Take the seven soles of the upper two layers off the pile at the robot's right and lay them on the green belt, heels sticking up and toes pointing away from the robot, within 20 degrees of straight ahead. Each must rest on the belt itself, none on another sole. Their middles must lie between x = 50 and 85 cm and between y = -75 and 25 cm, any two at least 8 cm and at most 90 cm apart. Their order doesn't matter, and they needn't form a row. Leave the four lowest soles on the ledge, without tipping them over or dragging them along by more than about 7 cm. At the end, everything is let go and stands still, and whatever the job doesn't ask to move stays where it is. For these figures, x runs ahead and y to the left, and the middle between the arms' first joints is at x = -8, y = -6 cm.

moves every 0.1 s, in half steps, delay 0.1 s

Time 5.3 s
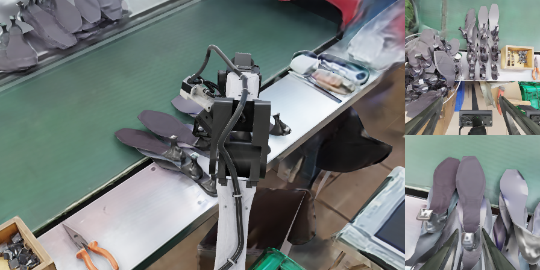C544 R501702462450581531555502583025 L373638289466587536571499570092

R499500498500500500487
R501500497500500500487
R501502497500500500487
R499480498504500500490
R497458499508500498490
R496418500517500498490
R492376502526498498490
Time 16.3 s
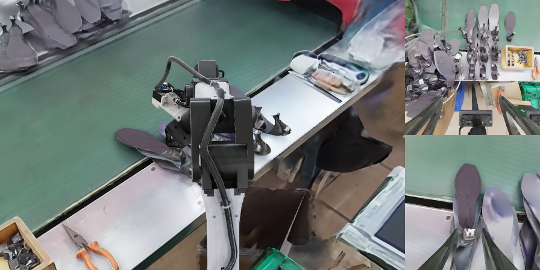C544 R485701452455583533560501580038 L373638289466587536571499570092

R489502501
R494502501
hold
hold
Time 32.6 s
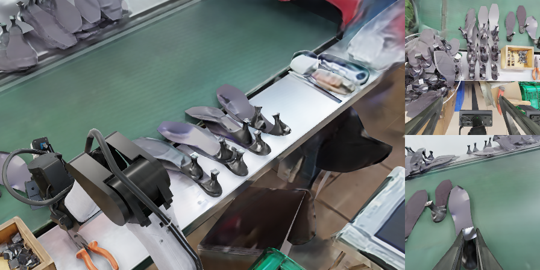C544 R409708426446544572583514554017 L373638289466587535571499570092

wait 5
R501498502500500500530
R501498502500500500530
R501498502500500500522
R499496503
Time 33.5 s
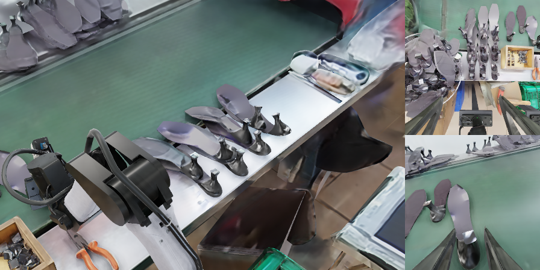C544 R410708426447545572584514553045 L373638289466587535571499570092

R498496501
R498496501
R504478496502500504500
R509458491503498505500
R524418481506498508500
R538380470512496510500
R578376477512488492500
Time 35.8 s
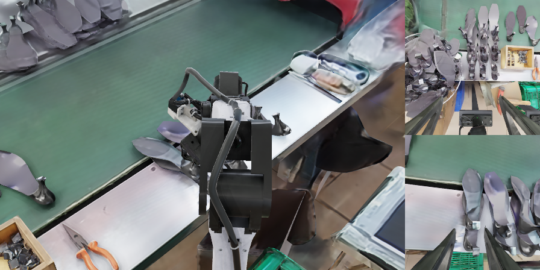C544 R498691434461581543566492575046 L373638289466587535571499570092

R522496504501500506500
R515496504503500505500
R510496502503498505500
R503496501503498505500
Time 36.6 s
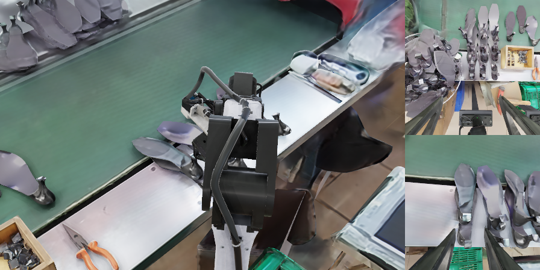C544 R503692435462581544569493572046 L373638289466587535571499570092

R494496501503496505500
R494496501503496505500
R496496500
hold
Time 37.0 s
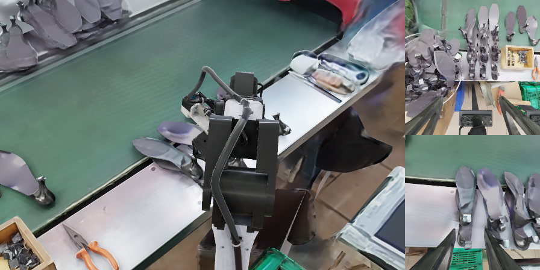C544 R503691435460580545568493573046 L373638289466587535571499570092

hold
hold
hold
hold
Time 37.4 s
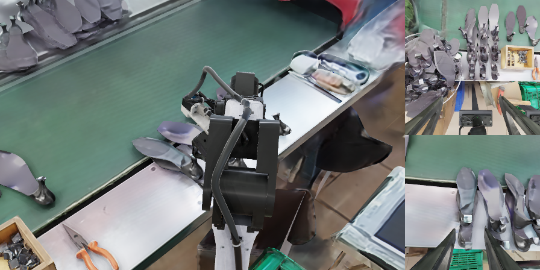C544 R503691435459579545568494573046 L373638289466587535571499570092

R489514501496498500496
R477524503494496501500
R470540508489494501494
R468546512489494501500
R470540515491494500500
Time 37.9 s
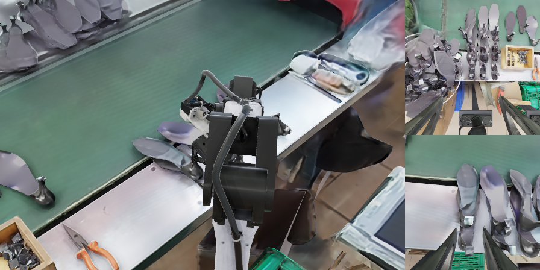C544 R501696435458581541567497575040 L373638289466587535571499570092

R474532515491496500500
R481518516
R484512513
R487506506
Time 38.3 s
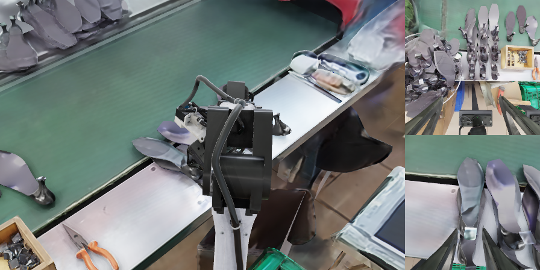C544 R499702437457583536565501576039 L373638289466587535571499570092

R488500508
R489500505
R489500505
R491498504
R491500504
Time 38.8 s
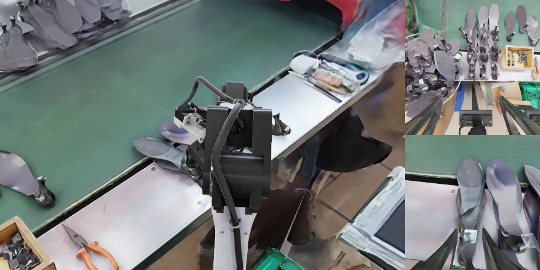C544 R498702437456583536564501577039 L373638289466587535571499570092

R493498504
hold
hold
hold
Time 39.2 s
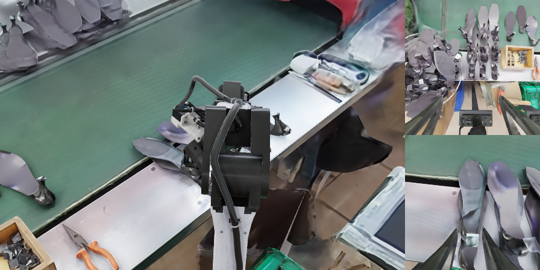C544 R497702437456583535564501577039 L373638289466587535571499570092

hold
hold
hold
R500500500500498500461
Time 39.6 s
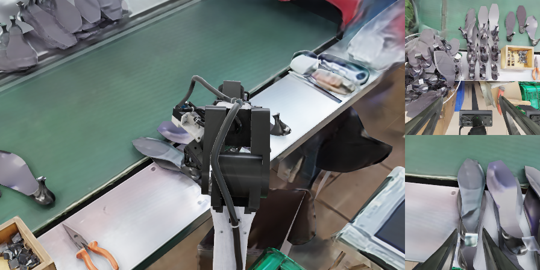C544 R497702438457583536565501576039 L373638289466587535571499570092

R500500500498498501461
R500500500498498501485
R499502498500498500486
R499502498500498500486
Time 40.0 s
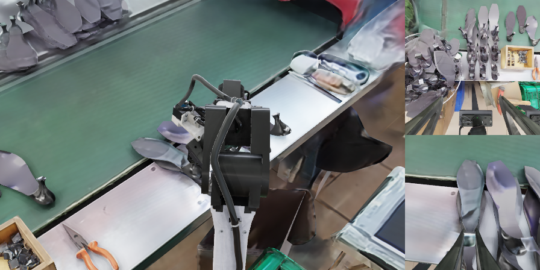C544 R497702438457583535565501576014 L373638289466587535571499570092

hold
R499480498504498500490
R497460499511498499490
R487422502520496499490
R480382505530496498490
R434384515529494499490
R394406524520494499490
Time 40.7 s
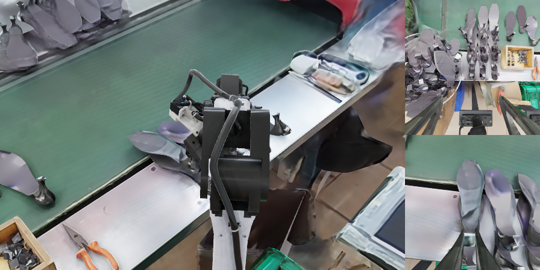C544 R495695439457581540563496577014 L373638289466587535571499570092

R356450534505498502490
R346476537499506503490
R350502539493514504490
R354514539491520504490
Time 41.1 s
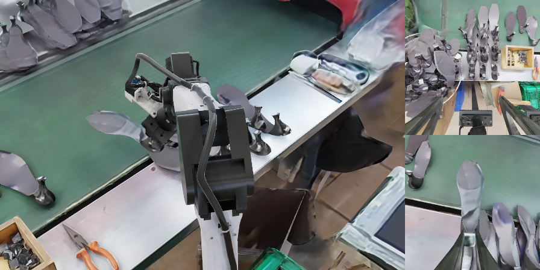C544 R470687443454579541557491582014 L373638289466587535571499570092

R355508546496524506490
R353500551500526509490
R352496552502528513490
R352496552503530514490
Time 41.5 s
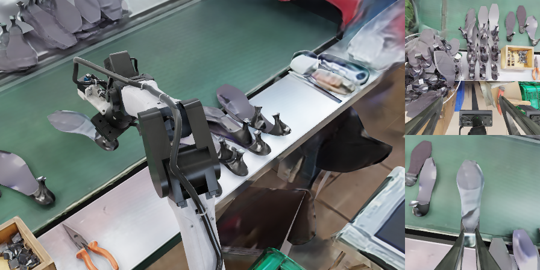C544 R442690449454579541561494579014 L373638289466587535571499570092

R359508548504532516490
R364520546504532516490
R401546539499528512490
R433564531496524506490
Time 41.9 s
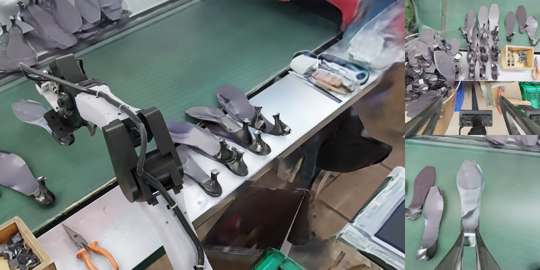C544 R415694455452575546567497574014 L373638289466587535571499570092

R472564525496520502490
R493552521497516499490
R501530520500512500490
R496510518503508501490
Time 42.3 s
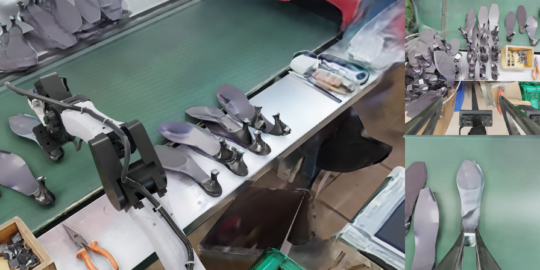C544 R409708457456577546572500569014 L373638289466587535571499570092

R496504515504506503490
R497508513503506501490
R500506509
R500504509
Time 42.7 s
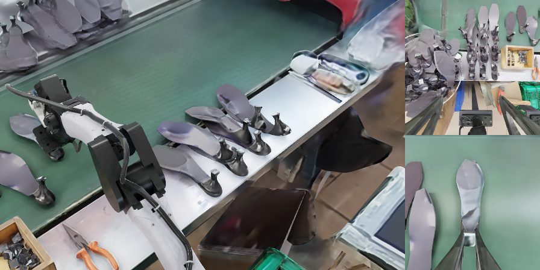C544 R408709458456577546572500569014 L373638289466587535571499570092

R501504506
R501504506
R501504506
R501504506
R501502506
R503502505
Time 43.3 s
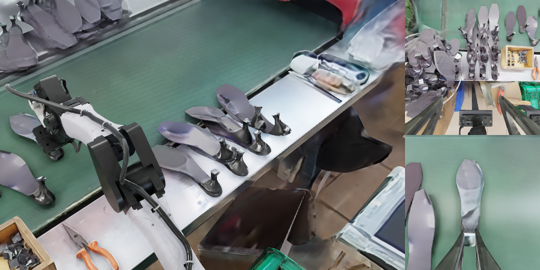C544 R408709458456576547573500568014 L373638289466587535571499570092

R502502504
R504502503
R504502503
hold
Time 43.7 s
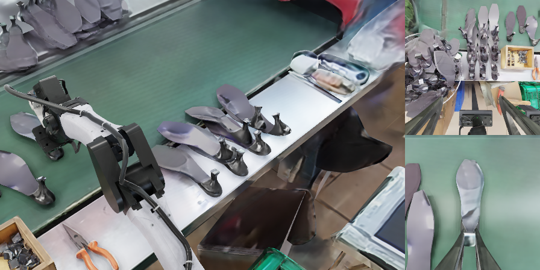C544 R408709458456576548574500568014 L373638289466587535571499570092

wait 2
R503500501500500500533
R502500499498500501533
R500500500498500501523
hold
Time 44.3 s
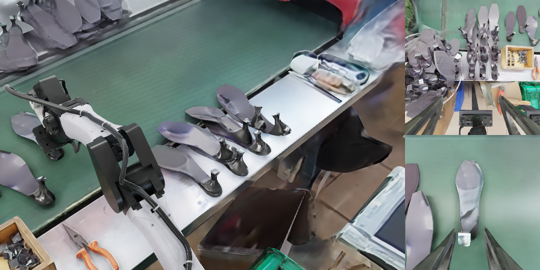C544 R408709459457576548574499567045 L373638289466587535571499570092

hold
hold
R504478494
R510458488501498502500
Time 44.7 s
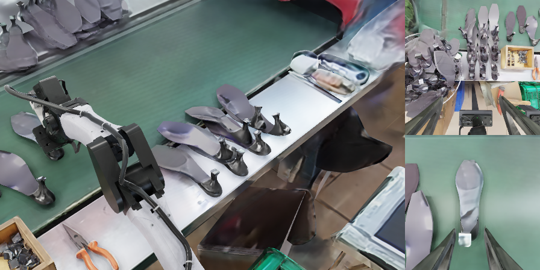C544 R408709459457576548574500567046 L373638289466587535571499570092

R527416478504498503500
R541374466506496504500
R584354471511486499500
R627358481511476495500
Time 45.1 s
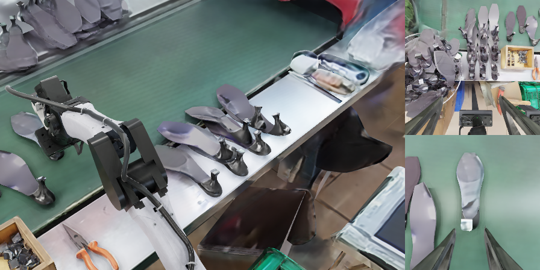C544 R412706454459579546574500567046 L373638289466587535571499570092

R666404488504468487500
R680450488501462484500
R672478481499458485500
R660482471501454488500
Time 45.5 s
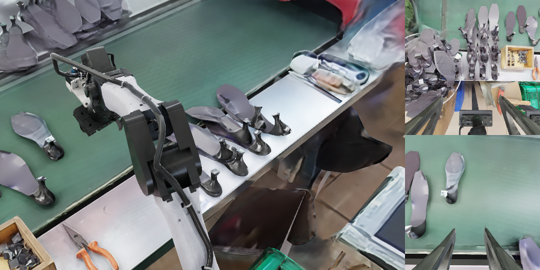C544 R440693455460582542568496573046 L373638289466587535571499570092

R653470470504454496500
R652458473510454502500
R653456475514458506500
R652460473518460509500
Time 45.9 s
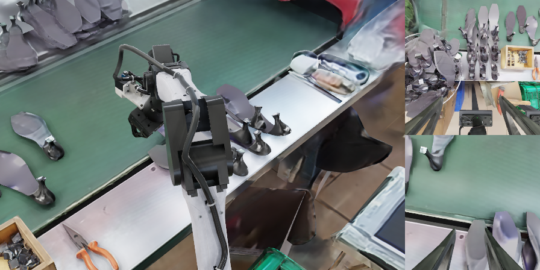C544 R470694454459585533558496582046 L373638289466587535571499570092

R647468471516470510500
R642472471516478510500
R621476473513488509500
R602480476511496508500
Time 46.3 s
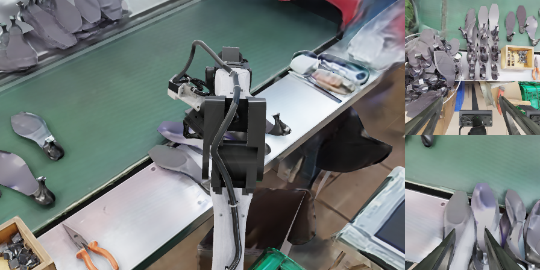C544 R499694453455583533553496584046 L373638289466587535571499570092

R571484476508500507500
R549488478504502507500
R529488479503500505500
R520488481503500505500
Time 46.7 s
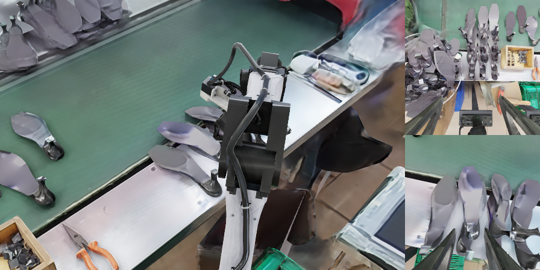C544 R515694453456582537558495582046 L373638289466587535571499570092

R513488482503498505500
R509490482501498506500
R500490482501496506500
R494488483503494505500
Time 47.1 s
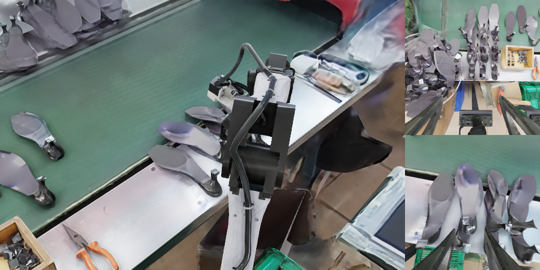C544 R518694452457582538559495580046 L373638289466587535571499570092

R492488484503494505500
R492488484503494505500
R492488484503496505500
R492490484503496505500
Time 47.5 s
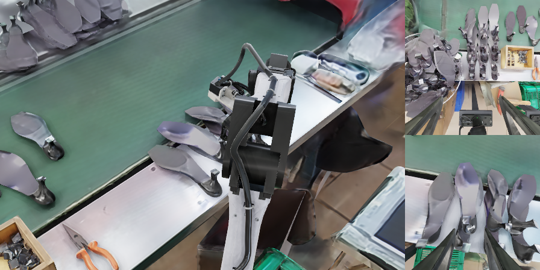C544 R518694452456582537559495580046 L373638289466587535571499570092

R494488487502496504500
R496480496505496502500
R497478499
R497484499
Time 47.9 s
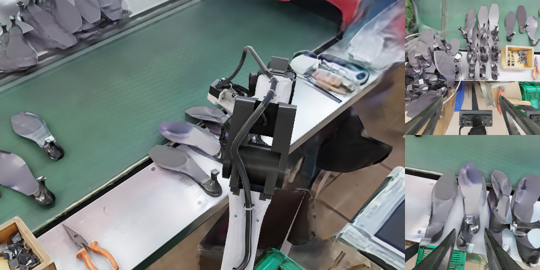C544 R518694450454581537558496581046 L373638289466587535571499570092

R499496498
R501506497
R501508497
R502506499
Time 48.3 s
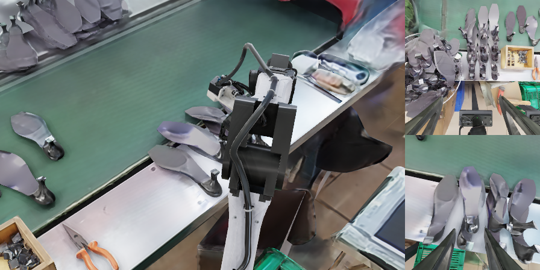C544 R517692450454580538557495582046 L373638289466587535571499570092

R500506500
R500506500
R500506500
R500506500
R500504500
R500504500
R500504500
R500504500
R500504500
R500504500
R502504499
R491524504494498501493
R484544508490496503493
R479560515487494502494
R475566521489494501500
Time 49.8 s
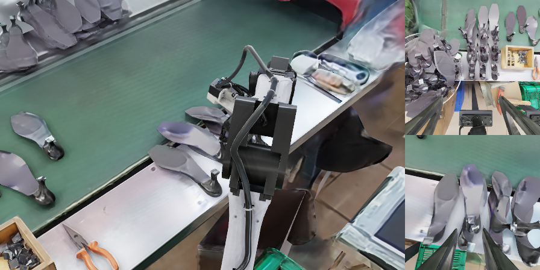C544 R517697450452581534557500582038 L373638289466587535571499570092

R472546525496494500500
R477526525500494500500
R488508526
R494502523
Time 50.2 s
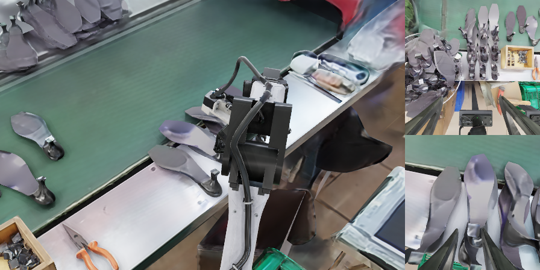C544 R514704450451582528555504583037 L373638289466587535571499570092

R495500521
R493500521
R495500521
R494502514
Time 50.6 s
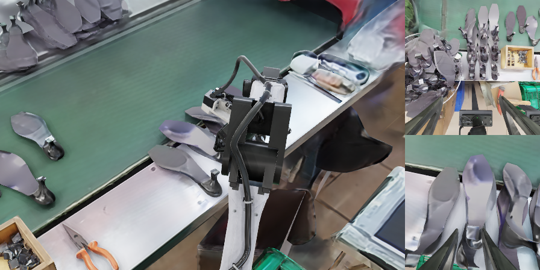C544 R514704451451582529555503584037 L373638289466587535571499570092

R496500509
R498498505
R500498504
hold
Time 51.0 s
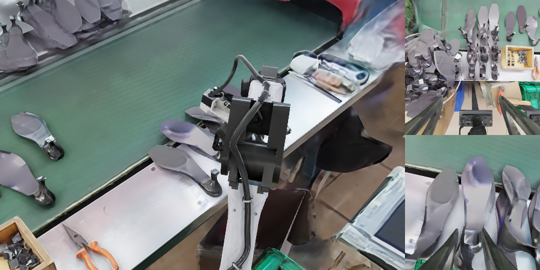C544 R513704453451582530554502584037 L373638289466587535571499570092

hold
hold
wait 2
R500500500500500500463
R500500500500500500463
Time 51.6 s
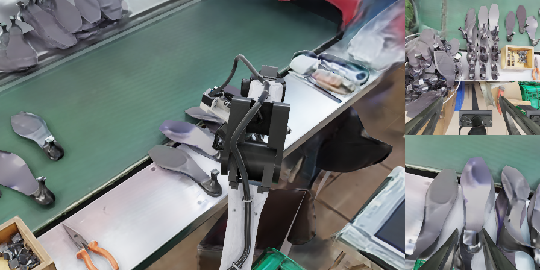C544 R513704453451582530554502584026 L373638289466587535571499570092

R499500498500500500486
R499500498500500500486
R499500498500500500487
R497480499504500498490
R497460499508500498490
R491422500516498496490
R486384503524498495490
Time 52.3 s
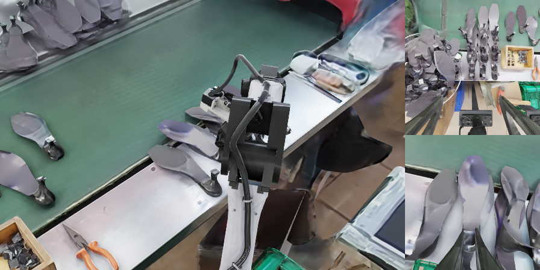C544 R513704453451582530554502584014 L373638289466587535571499570092

R445374503526502494490
R407384502520506495490
R363430495505512497490
R344476489494518501490
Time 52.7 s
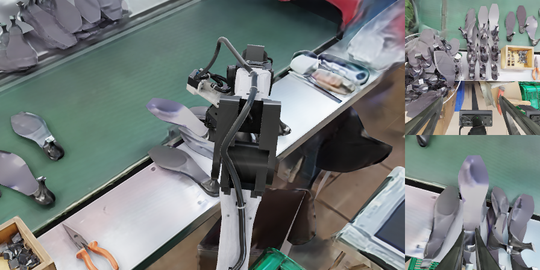C544 R499687456453579540552488584014 L373638289466587535571499570092

R346502488488526504490
R355504488488532504490
R362496493492538506490
R363498495494540510490
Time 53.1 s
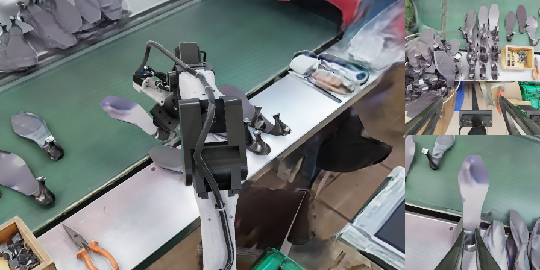C544 R473689456454579541556490582014 L373638289466587535571499570092

R370518496490540512490
R380542497487540511490
R419574503483534506490
R449584510483528502490
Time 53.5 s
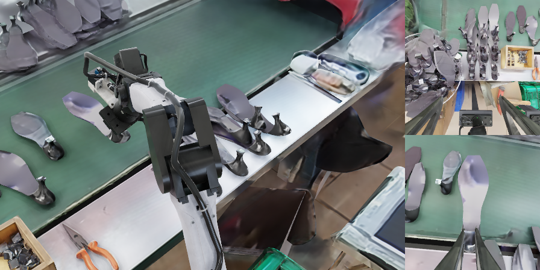C544 R447693454455578544566495575014 L373638289466587535571499570092

R481564516488522499490
R497542521495516498490
R504520521499512498490
R502508521502508499490
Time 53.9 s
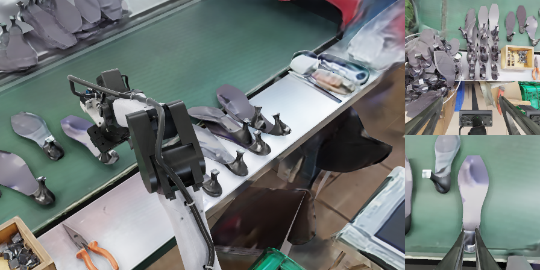C544 R441707453460583539571501570014 L373638289466587535571499570092

R503502519504506498490
R501502515504504498490
R502498513
R502496513
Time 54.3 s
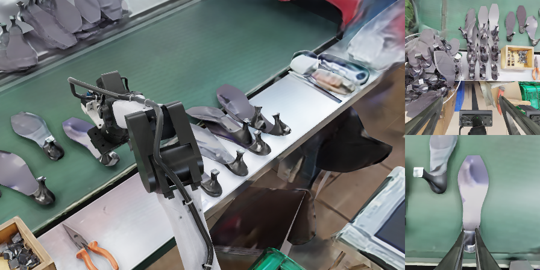C544 R441709454460583539572502570014 L373638289466587535571499570092

R504496512
R503496510
R503496510
R503496510
R503496510
R504496507
R502496504
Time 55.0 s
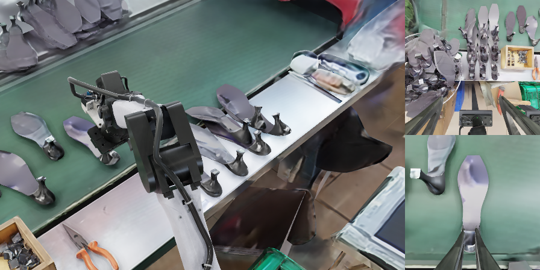C544 R442709455461583540572500569014 L373638289466587535571499570092

R501494502
R501496502
R498496501
R498496501
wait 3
R500498500500500500533
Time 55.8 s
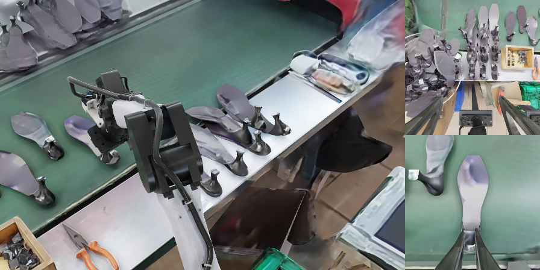C544 R442709456462583541573500569014 L373638289466587535571499570092

R500498500500500500533
R500498500500500500523
hold
hold
